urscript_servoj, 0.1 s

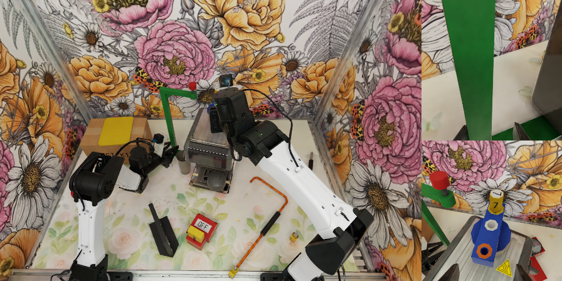R joints 40 91 104 -42 26 13, 389 -80 404, 89 16 -42, 17 -98 0, 49. L joints -12 130 55 65 24 3, 507 125 80, 80 -59 -14, -59 -80 1, 40. Camera -124 -52 883, 64 1 -77, 1 -100 -1
servoj([0.6925, 1.5861, 1.8214, -0.7296, 0.4535, 0.2281]) # right
rq_move(124) # right
servoj([-0.2061, 2.2651, 0.9661, 1.1305, 0.4174, 0.0568]) # left
rq_move(148) # left

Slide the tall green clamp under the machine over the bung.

servoj([-0.1820, 2.2767, 0.9965, 1.1015, 0.5328, 0.0861]) # left
rq_move(161) # left
